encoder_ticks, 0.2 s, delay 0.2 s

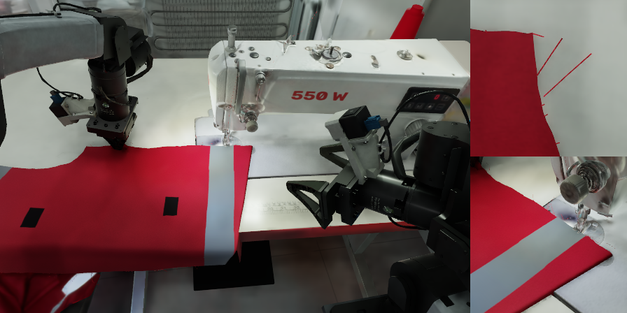R joints 4 15 12 -23 -31 -14, 201 -207 141, 72 58 -38, 62 -78 -1, 92. L joints -28 139 116 -70 -5 -103, 407 109 15, -1 10 -100, 96 -26 -3, 9. Camera -81 -14 530, 63 -16 -76, -18 -98 6
2097,2224,2187,1782,1692,1886,92,1727,3627,3364,1251,1992,875,9

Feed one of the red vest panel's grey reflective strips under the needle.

2097,2224,2187,1782,1692,1886,92,1719,3588,3321,1271,1994,892,0
